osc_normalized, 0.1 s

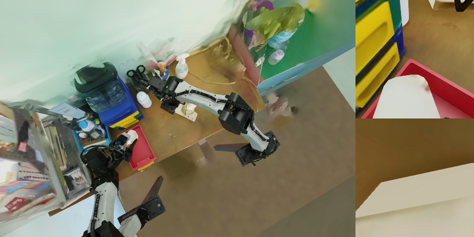R 377 -56 15, -4 4 -100, 50 -86 -5, 60. L 322 188 58, 45 -72 -53, -85 -53 1, 41. Camera 189 23 928, 13 -7 -99, -48 -88 0

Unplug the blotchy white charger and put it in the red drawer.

[0.001, 0.000, 0.003, 0.000, 0.000, 0.000, 0.59, 0.000, 0.000, 0.000, 0.000, 0.000, 0.000, 1.00]
